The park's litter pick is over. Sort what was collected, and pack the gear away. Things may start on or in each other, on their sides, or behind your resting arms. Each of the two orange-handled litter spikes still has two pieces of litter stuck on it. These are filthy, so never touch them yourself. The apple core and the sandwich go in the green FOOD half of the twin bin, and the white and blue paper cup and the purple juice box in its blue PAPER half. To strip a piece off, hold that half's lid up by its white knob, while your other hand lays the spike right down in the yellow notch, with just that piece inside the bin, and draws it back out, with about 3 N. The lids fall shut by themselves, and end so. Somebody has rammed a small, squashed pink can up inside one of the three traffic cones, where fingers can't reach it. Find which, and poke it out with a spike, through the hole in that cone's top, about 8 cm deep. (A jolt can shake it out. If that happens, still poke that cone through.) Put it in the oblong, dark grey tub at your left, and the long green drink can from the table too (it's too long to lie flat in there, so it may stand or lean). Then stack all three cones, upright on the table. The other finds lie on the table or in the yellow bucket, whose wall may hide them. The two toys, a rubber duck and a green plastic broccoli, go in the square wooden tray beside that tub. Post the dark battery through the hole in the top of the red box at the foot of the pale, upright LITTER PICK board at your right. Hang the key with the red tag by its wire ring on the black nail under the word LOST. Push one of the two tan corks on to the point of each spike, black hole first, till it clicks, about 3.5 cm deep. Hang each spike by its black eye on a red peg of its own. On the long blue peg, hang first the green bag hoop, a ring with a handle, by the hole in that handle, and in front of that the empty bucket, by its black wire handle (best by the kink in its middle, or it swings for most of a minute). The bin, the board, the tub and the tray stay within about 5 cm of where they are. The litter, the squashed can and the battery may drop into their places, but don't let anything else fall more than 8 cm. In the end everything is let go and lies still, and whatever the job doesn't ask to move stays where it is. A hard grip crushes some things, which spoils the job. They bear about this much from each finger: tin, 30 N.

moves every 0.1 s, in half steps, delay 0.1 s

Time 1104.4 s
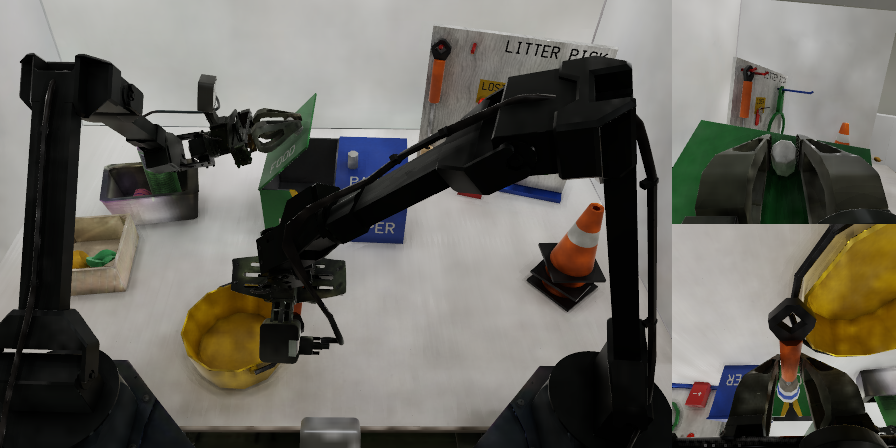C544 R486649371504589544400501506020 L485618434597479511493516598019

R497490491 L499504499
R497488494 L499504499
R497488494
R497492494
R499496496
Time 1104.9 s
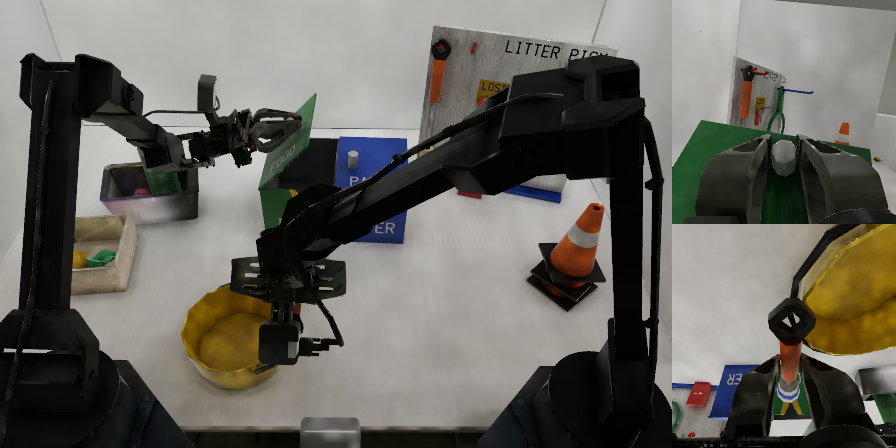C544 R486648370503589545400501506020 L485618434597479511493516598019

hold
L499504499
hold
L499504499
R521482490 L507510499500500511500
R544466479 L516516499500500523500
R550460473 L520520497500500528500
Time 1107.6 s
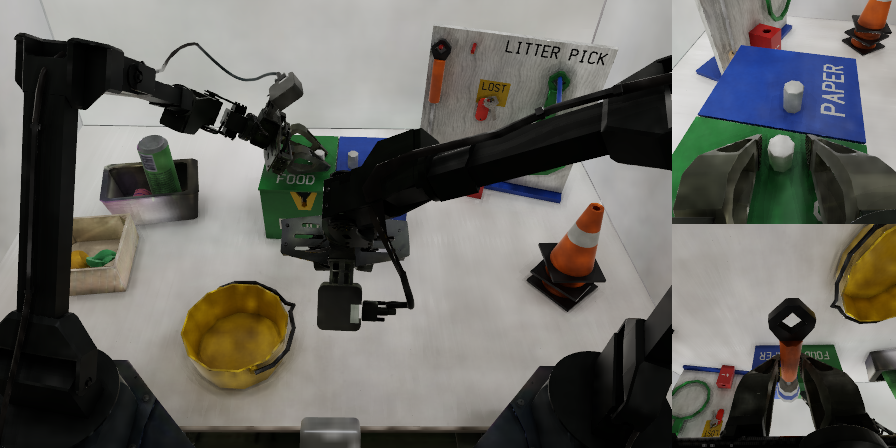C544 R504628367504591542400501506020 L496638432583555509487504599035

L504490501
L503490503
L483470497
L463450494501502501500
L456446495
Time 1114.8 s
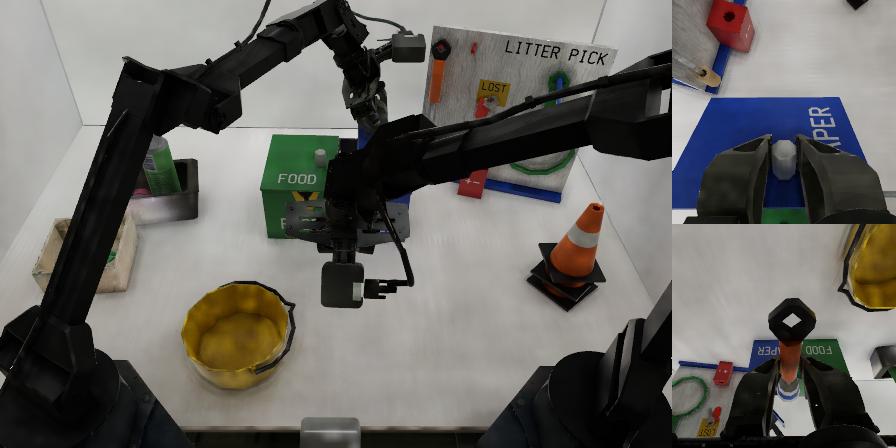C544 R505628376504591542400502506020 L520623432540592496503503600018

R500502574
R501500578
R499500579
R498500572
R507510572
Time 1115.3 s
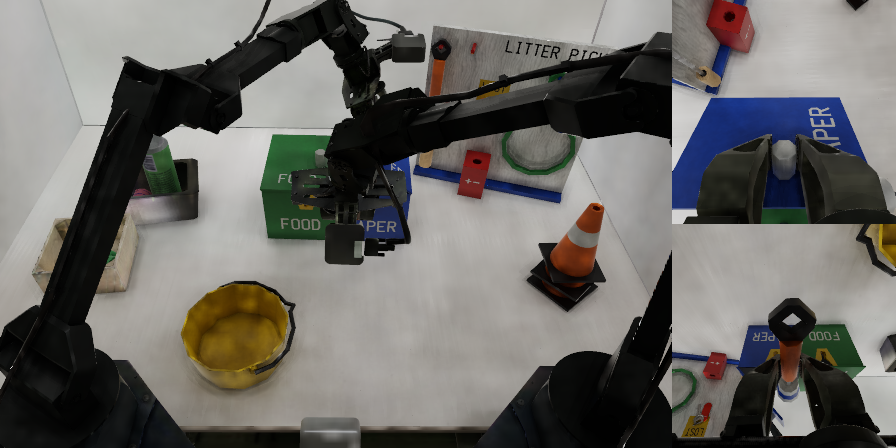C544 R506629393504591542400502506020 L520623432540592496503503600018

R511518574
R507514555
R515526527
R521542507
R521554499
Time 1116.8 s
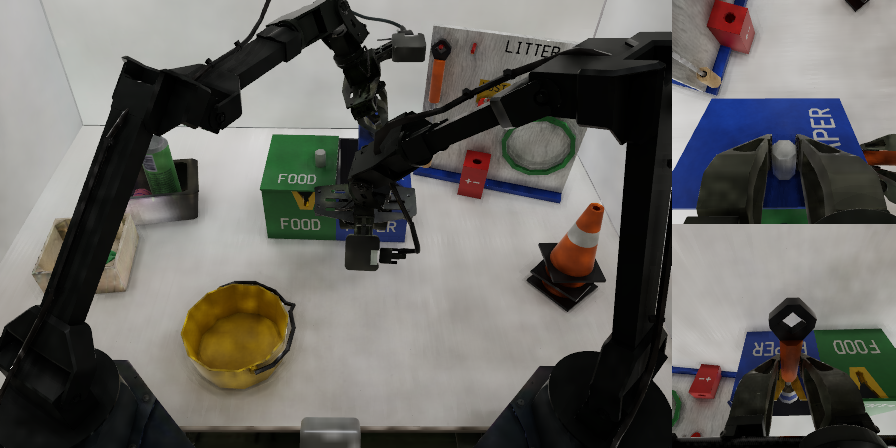C544 R512647405504590542400501507020 L521623432540591496503503600018

R497504469
R496500462
R496498459
R495496458
R496496456
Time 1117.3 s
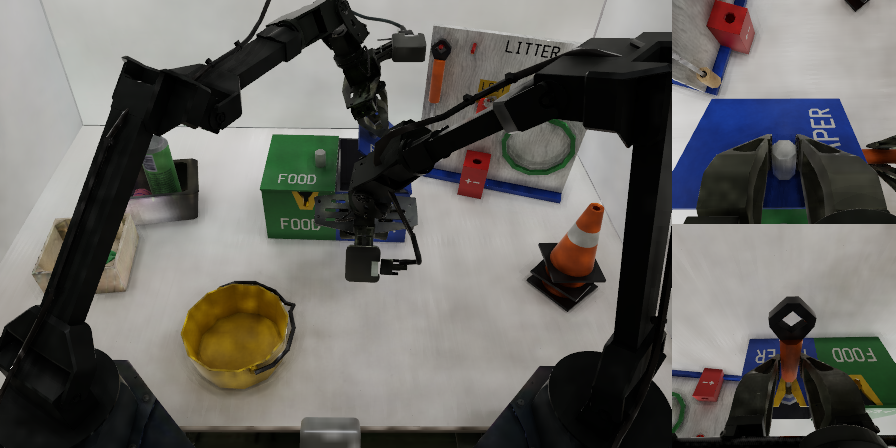C544 R512648400504591542400502507020 L521623432540591496503503600018

R496496456
R493496456
R495494449
R495494438
R493494431
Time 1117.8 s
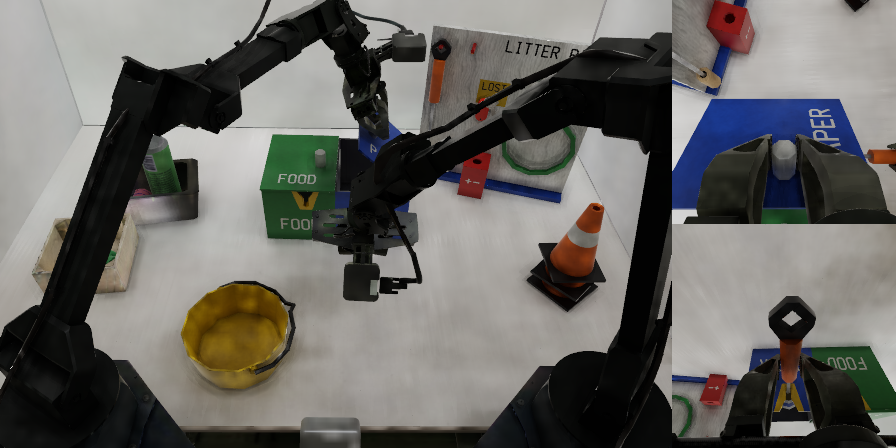C544 R512648391504591542400501507020 L521623432540591496503503600018

R495492429
R496492450
R499494456
R499494459
R497494455
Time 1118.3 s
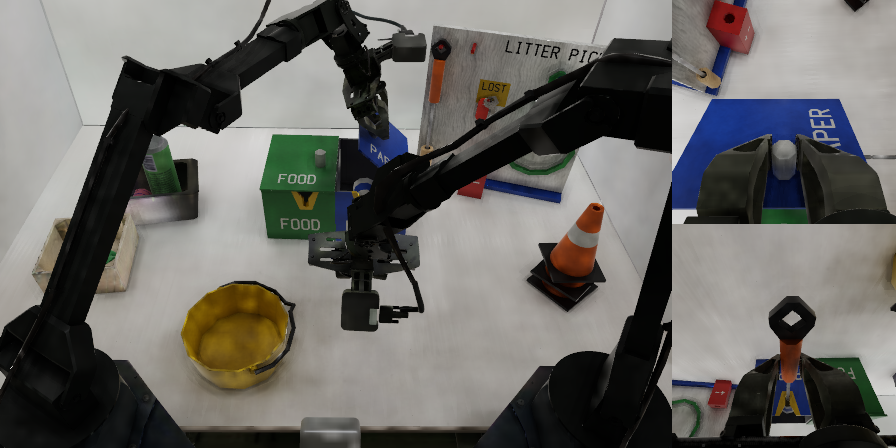C544 R511648379504591541400501507020 L521623432540591496503503600018

R499494470
R500496475
R500496475
R502496473
R500496477
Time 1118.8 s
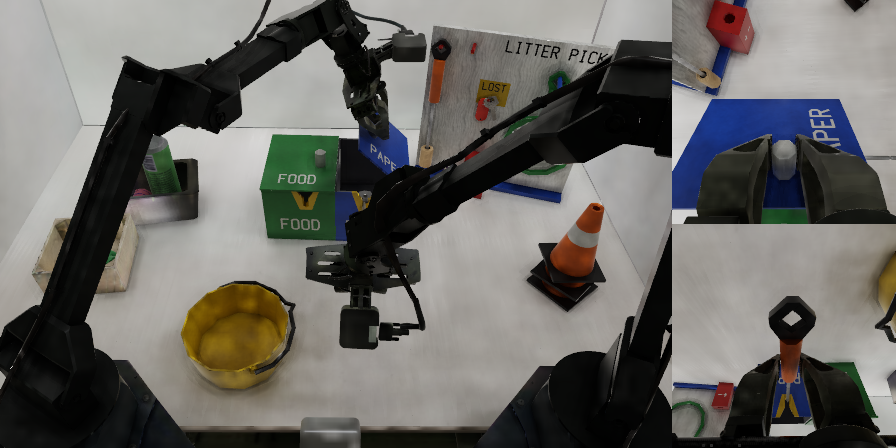C544 R510648374504591541400501506020 L521623431540591496503503600018

R502496482
R502498484
R503496483
R503496483
R503496486
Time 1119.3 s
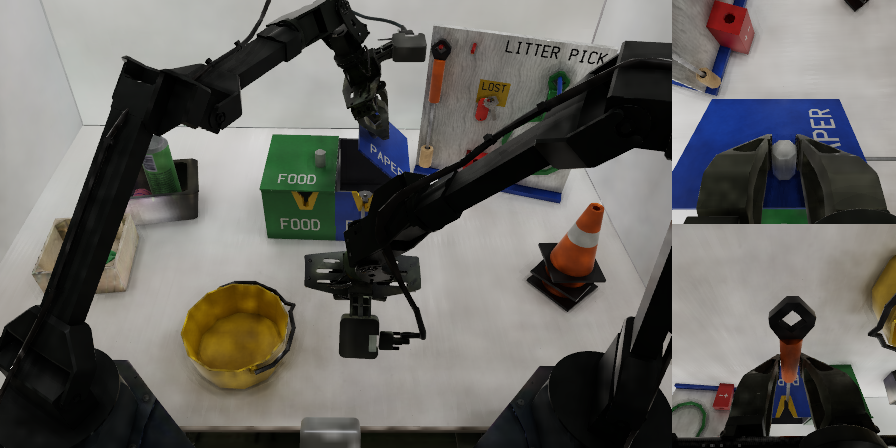C544 R510648370504591542400501506020 L521623431540591496503503600018

R501496490
R503498492
R504498496
R504498496
R504498496
R501498496
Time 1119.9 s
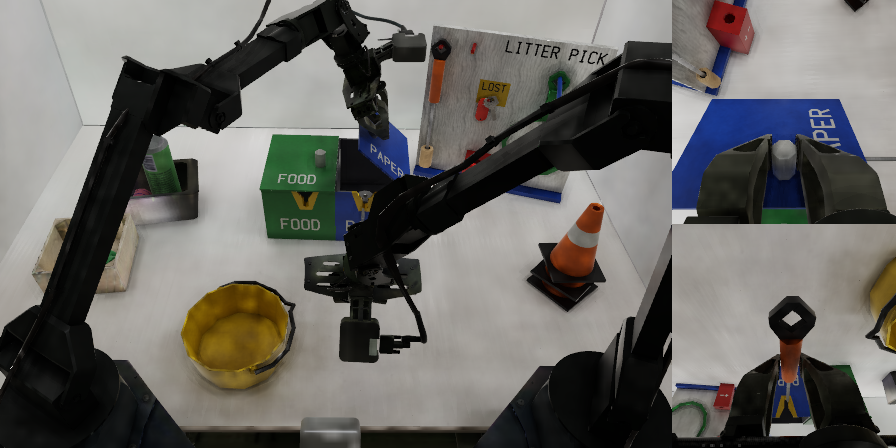C544 R510647369504591542400501506020 L521623431540591496503503600018

hold
hold
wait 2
L482516501499500484500
L460534503499500467500
L450552504496498456500
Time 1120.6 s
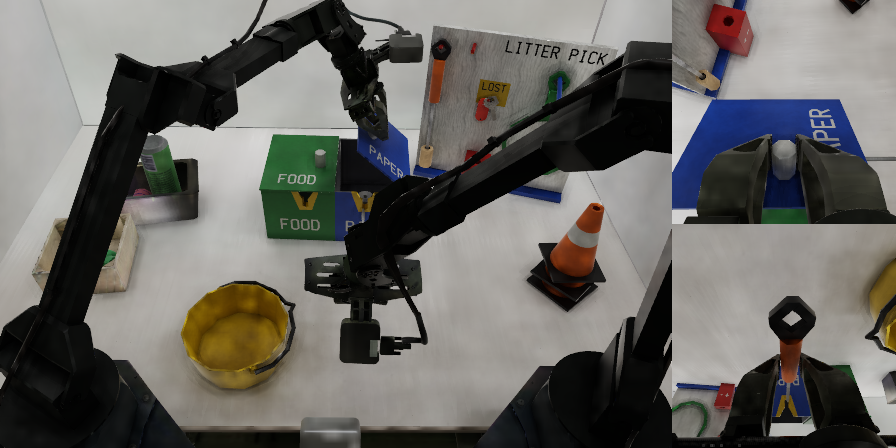C544 R510647369504591542400501506020 L519624431548588495505503600018

L446568508495496455500
L450576510495496460500
L455586508493496465500
L465572507493496479500
L472562505493494493500
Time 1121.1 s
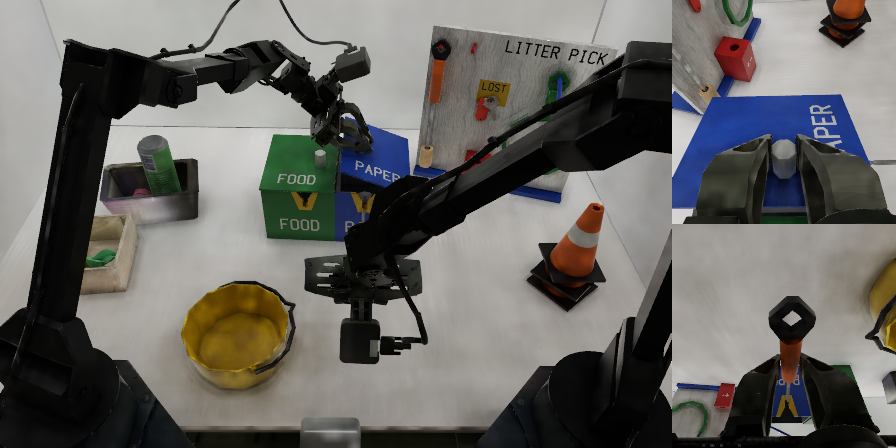C544 R510647369504591542400501506020 L514630431572569495507501600018

R493472496503498497490 L473558504491494503518
R483444489506494497490 L475554505493496504518
R472422486509492497490 L476554504493496504512
R473442493507494499490 L483552500493498504500
R470426490506494497490 L452516494491496506500
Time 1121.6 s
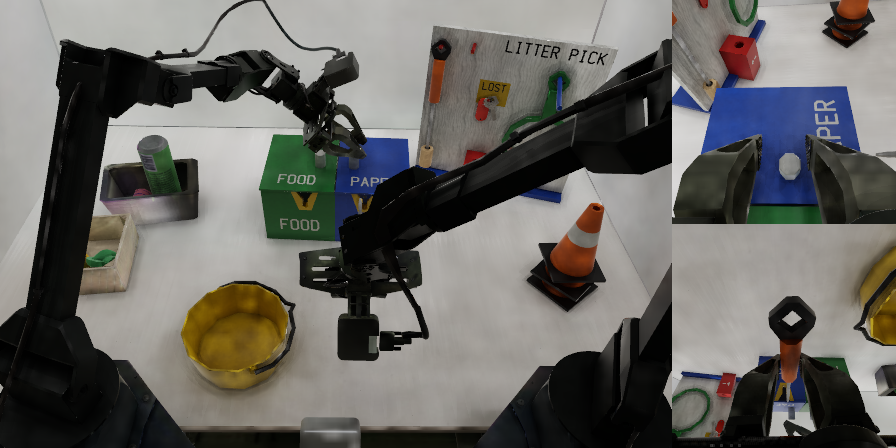C544 R509639366505590544400504504020 L512633432574568496505501600035

R465402487504494496490 L424472491493496504500
R469398494504496496490 L408448487491484508500
R480416503501500496490 L412442482493476513500
R489436511 L435456477493476513500
R494458514504492496490 L441464468491478514500
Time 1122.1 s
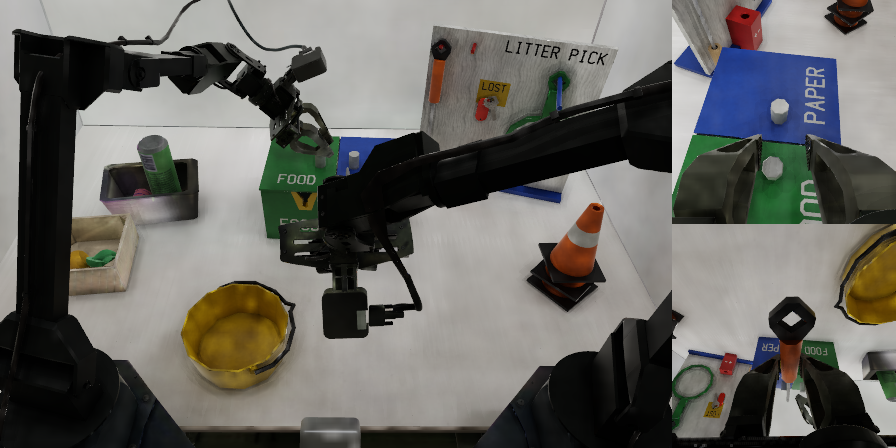C544 R505623364508588546400508501020 L496629430569572498494508600035

R496470516510484493490 L435464468490476515500
R493480516514480492490 L437466473493476516500
R496484513516478487490 L431468473493474516517
R499486513517476483490 L432468468490474515517
R503490511516478482490 L435472471491476514510
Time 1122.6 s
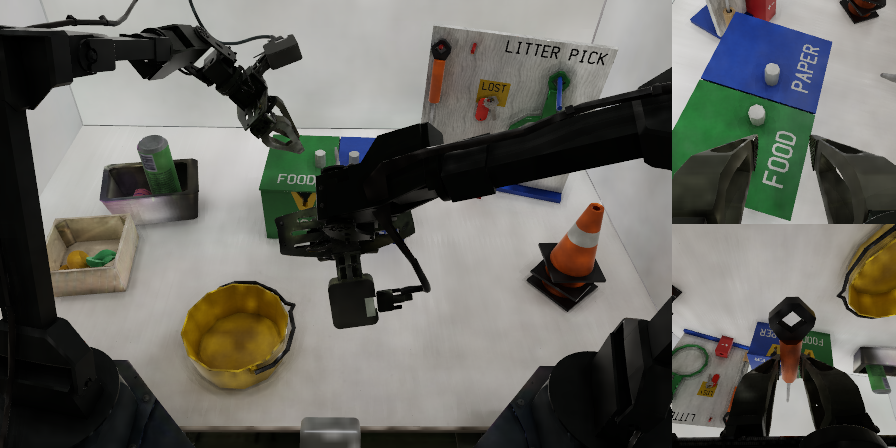C544 R505618366508584553401515492020 L483622423561579504475514596046

R503490514516478482490 L432474471491476514500
R504490516517476480490 L430474468490474515500
R504492513516478482490 L435478468490476515500
R504492513517478480490 L434484464489474517500
R504490516519476479490 L431488461489472517500
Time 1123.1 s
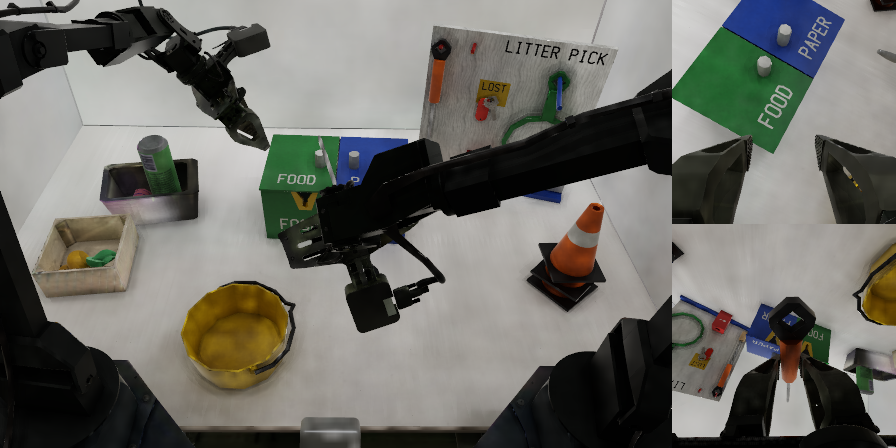C544 R506616368509576564406529480020 L469616416551586509455517588051

R504492516516478482490 L441494466491478514500
R506494514516478482490 L439502461496480516500
R504494516516478482490 L438510454497482514500
R504494516517476480490 L432512454498482516500
R506494517517478483490 L432522451498482516500
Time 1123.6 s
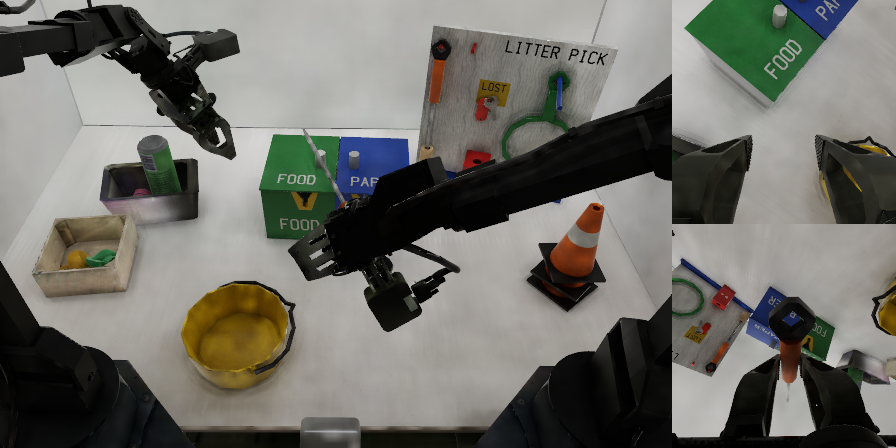C544 R508615371508566574416544470020 L455614406539591513439515577051

R504494516516478482490 L438530449498486516500
R504494516517478480490 L438536446497486514500
R503496511511482486490 L455530460496490510500
R503498511511482486490 L458532460496490510500
R504496516514480483490 L455538454494488511500
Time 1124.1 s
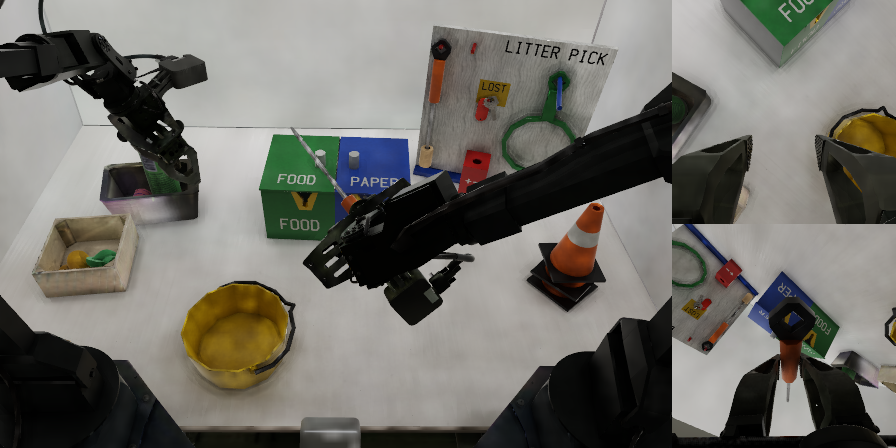C544 R509615373504558581424555465020 L444619396529594515431510572051

R508498520517480480490 L445542447496486513500
R504498516513484485490 L458534460494490508500
R504498516511484486490 L458534460494490508500
R508498520513482482490 L454540453493488510500
R513498521516480479490 L447546446493486513500
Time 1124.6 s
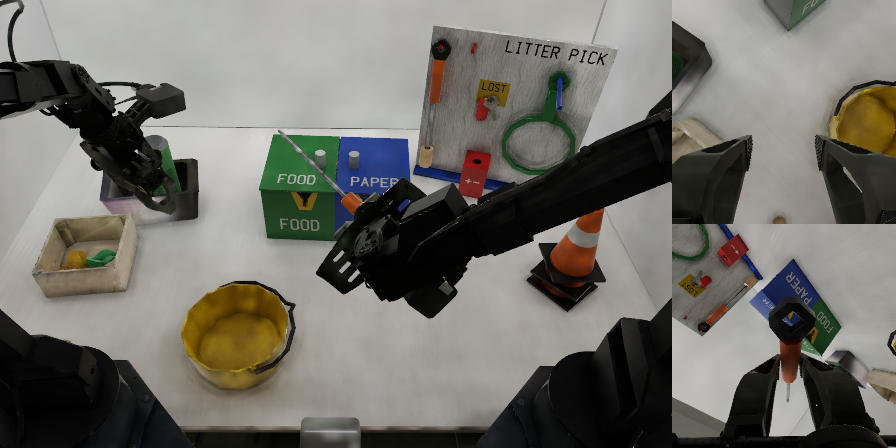C544 R510615375499550587435566461020 L434625387521596515425506565051

R510500516511486483490 L461536460494490508500
R508498517511486486490 L459536459494488508500
R510500518514484483490 L455540452493486510500
R511500523517480480490 L445546444491484511500
R508500517513486485490 L459536459491488508500
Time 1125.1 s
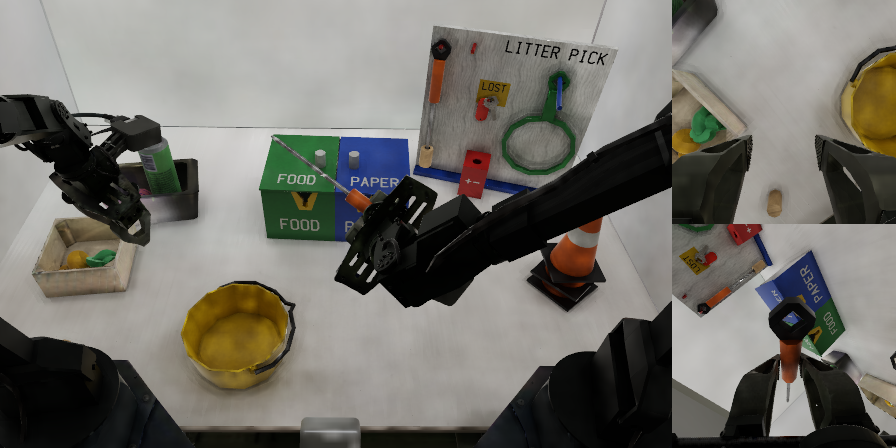C544 R512615377494543590446574461020 L426631378514598515419503558051

R508500517511486486490 L461536457490486507500
R508502517511484483490 L456540450490484507500
R511500520516482482490 L447548440489480508500
R510502516511486486490 L461536454490486507500
R508500514511486486490 L462536453487484504500
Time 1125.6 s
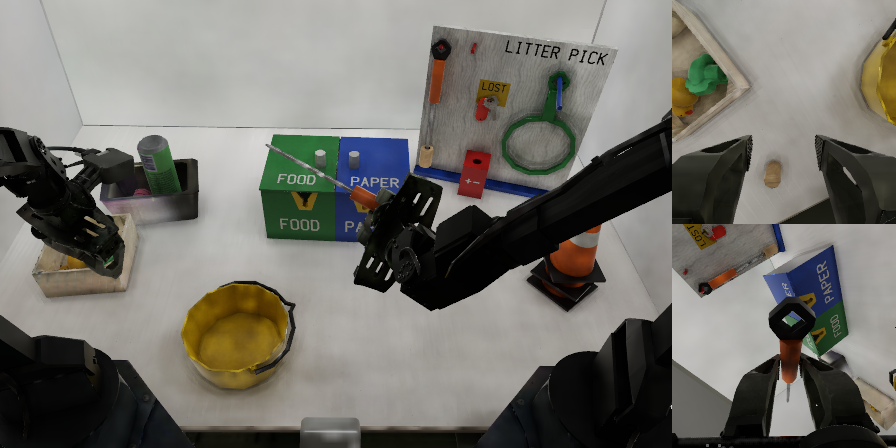C544 R514615380487535593459583463020 L415638367506599511412500547051

R510500516513484485490 L458540449487482504500
R510500518516482482490 L447546440486476506500
R508502514511486486490 L462538453487482501500
R508502514511486483490 L465538450486482500500
R508502514513484482490 L459542445483478500500
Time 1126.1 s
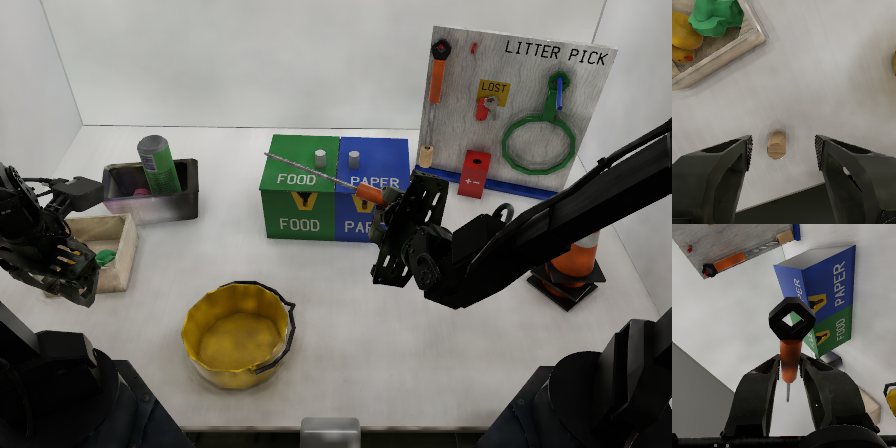C544 R516615382480529594469589466020 L407643359502600507407499536051

R513504518514482480490 L452548437480474500500
R515504521520476478490 L469536455486482500500
R518504521521472473490 L489524474492492497500
R528506528520476475490 L503516486494500497500
R532508533514482480490 L504514487494500497500
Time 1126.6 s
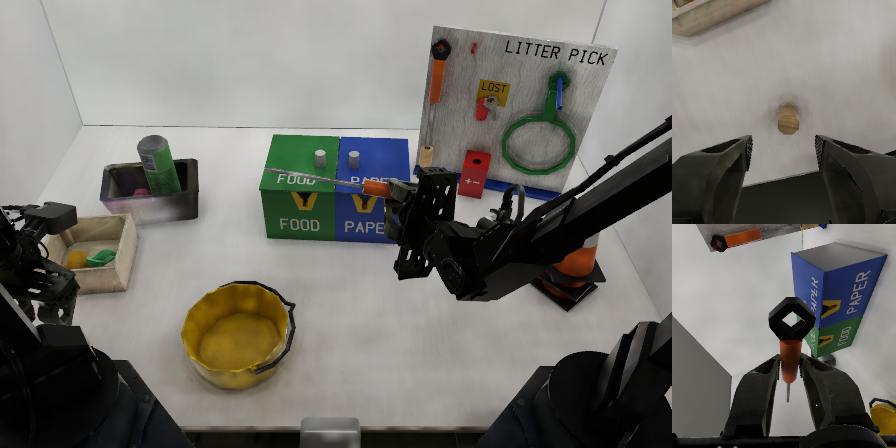C544 R520614386468520593486596475020 L400648352501600501403500523051

R529508530510488485490 L506512489494500497500
R527510524507490487490 L504512490494500497500
R521512519504492490490 L503508492
R521510516503496492490 L501504496
R517510514501496493490 L501504496
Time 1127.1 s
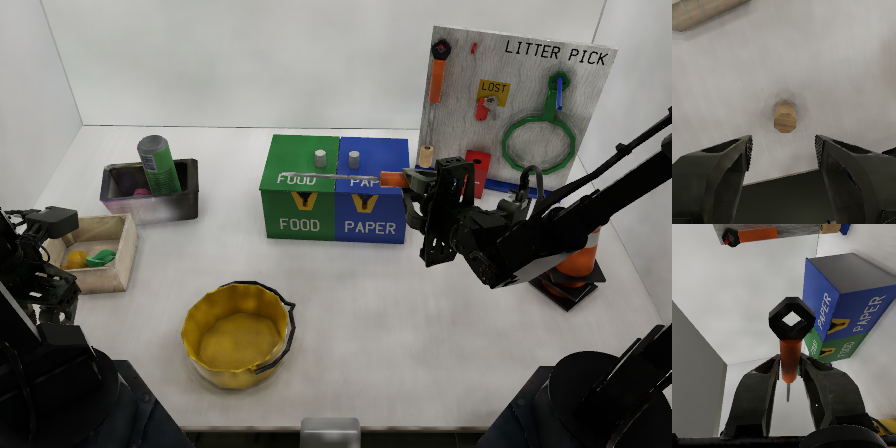C544 R526614391462516591495598481020 L401649351502600499403502523051

R514512511500496494490
R514510511
R513512510
R513510510500500494490
R513512510500498494490
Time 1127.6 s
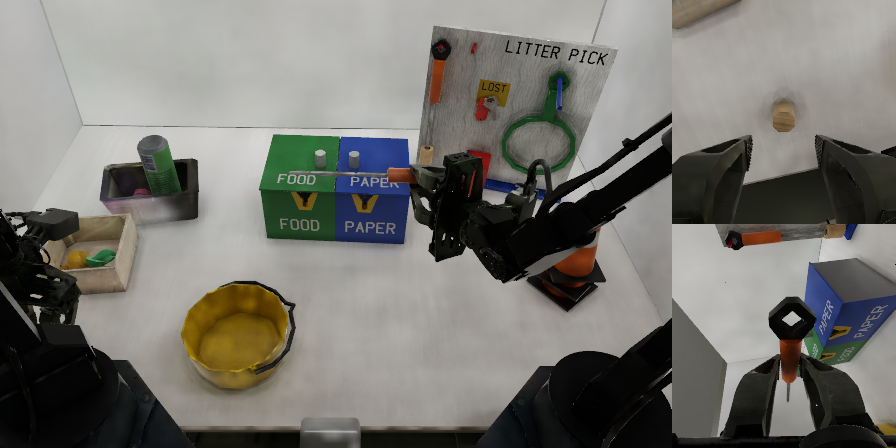C544 R528614393461515591497598483020 L401650351502600499403502524051

R511512509
R508510506
R503508503
R503508503
R503510503
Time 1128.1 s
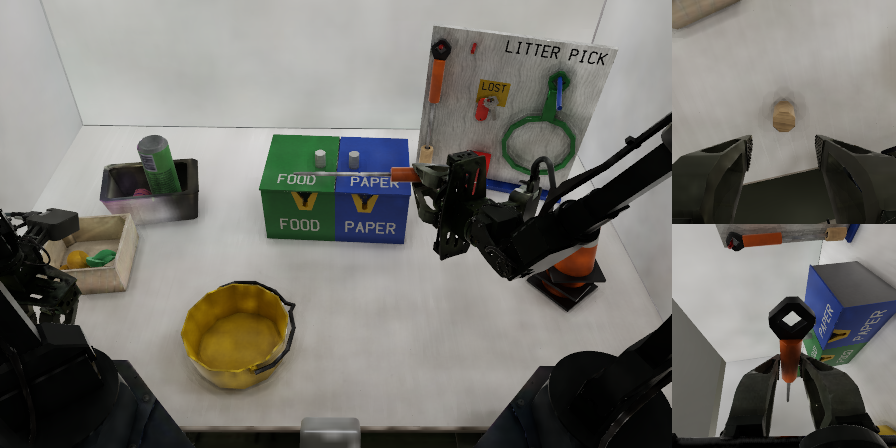C544 R529614394460515590498599483020 L401650351502600499403502524051

R503510503
R503506503
R503502503
hold
hold
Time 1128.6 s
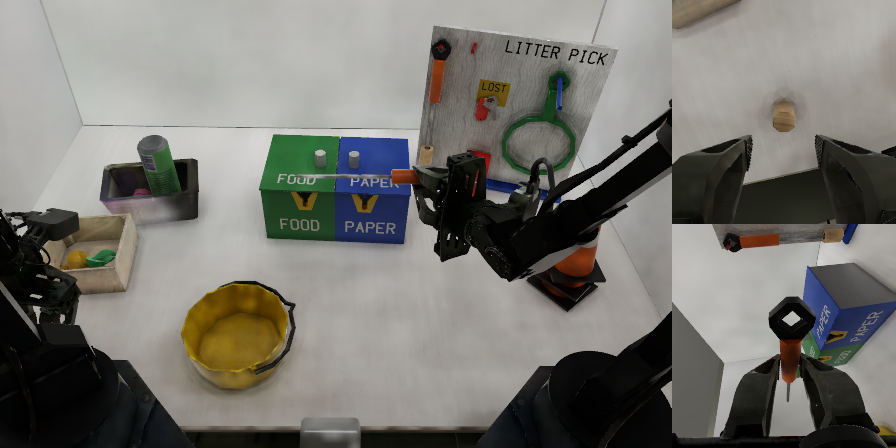C544 R530615394460516590498598482020 L401650351502600499403502524051

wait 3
L500522500
L500542503
L500550500
L500532500
L501526499
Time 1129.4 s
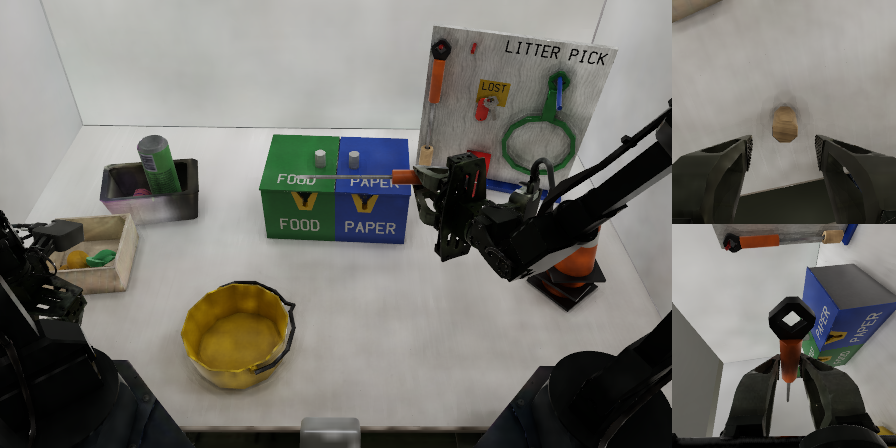C544 R530616394460516590499598482020 L401656351502600499403502523051

L503526500
L503526500
L501522501
L503518500
L503516500
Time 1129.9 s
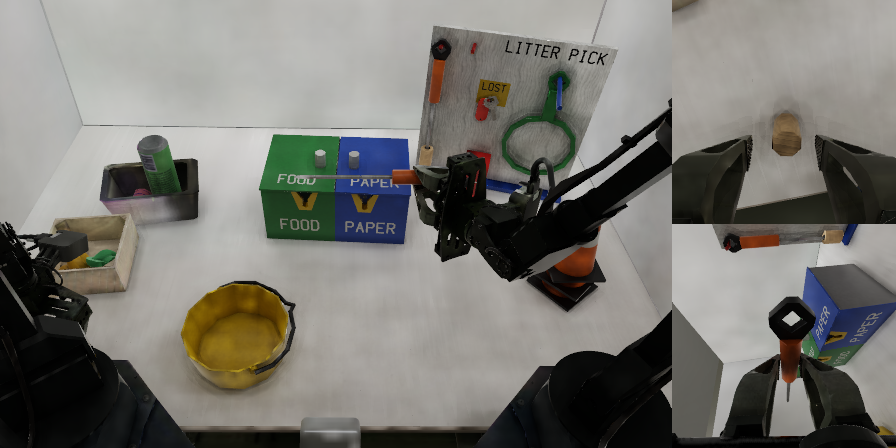C544 R530616394460516590499598482020 L400661351502600499402502522051

L503516500
L504516499
L503514500
L503508500
L504504499
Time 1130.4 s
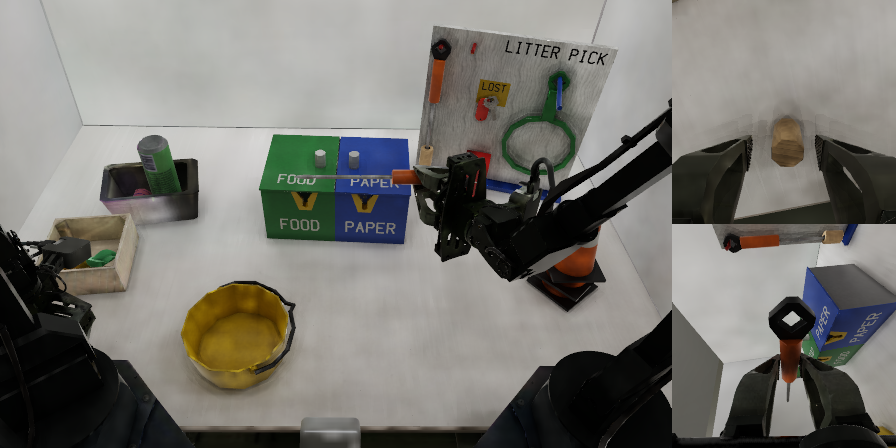C544 R530616394460516590499598482020 L400664351502600499402502522051

hold
hold
L504500499500504500460
L504500499500504500460
L503500500500502500461
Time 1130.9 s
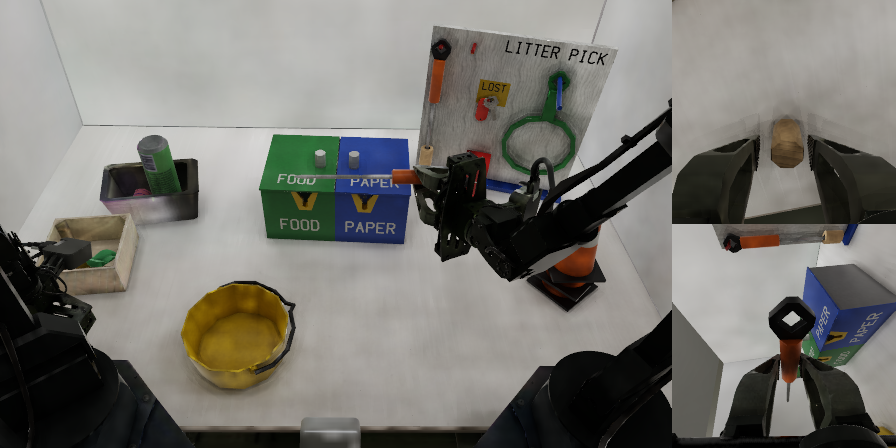C544 R530616394460516590499598482020 L400665351502600499403502522031

L501498501500502500477
L501500499500502500477
L501500501500502500477
hold
hold
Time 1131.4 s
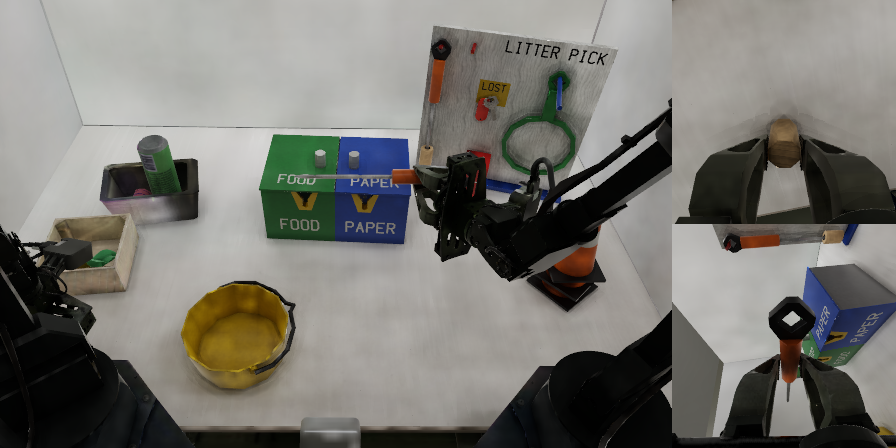C544 R530616394460516590499598482020 L401665351502600499403502523023

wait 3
L511456506501498499490
L523414514504496496490
L541414527507494487490
L553436537507494479490
L558450547509492475490
L538466538509496483490
